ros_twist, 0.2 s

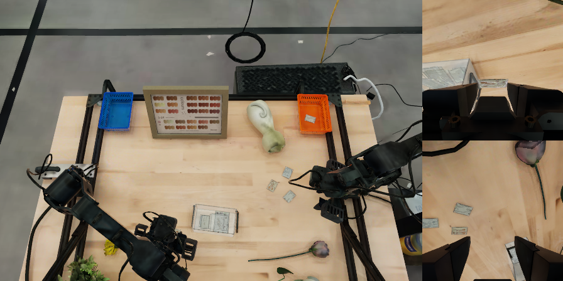R -71 -308 165, -15 31 -94, -92 30 24, 49. L -158 122 89, 46 -17 -87, 27 96 -4, 39. Camera -275 -10 1047, 40 2 -91, 1 -100 -1

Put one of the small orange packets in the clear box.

right_twist: {linear: {x: 0.000, y: 0.000, z: 0.000}, angular: {x: 0.00, y: 0.00, z: 0.00}}
right_gripper: {position: 0.048}
left_twist: {linear: {x: 0.038, y: -0.096, z: 0.070}, angular: {x: 0.01, y: 0.43, z: 0.49}}
left_gripper: {position: 0.000}
